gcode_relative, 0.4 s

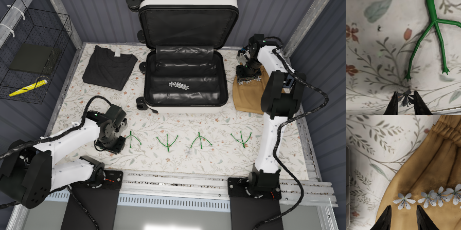R 497 -297 54, 17 6 -98, 26 -97 -1, 34. L 125 253 23, -1 0 -100, -27 -96 0, 22. Camera -144 1 862, 47 2 -88, 6 -100 0

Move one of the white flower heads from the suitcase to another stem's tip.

T1 G91 G1 X-1.7 Y-0.3 Z0.2 A-0.2 B0.2 C-0.2 S34.2
T2 G91 G1 X-3.0 Y1.5 Z-6.0 A0.5 B0.6 C0.2 S35.3
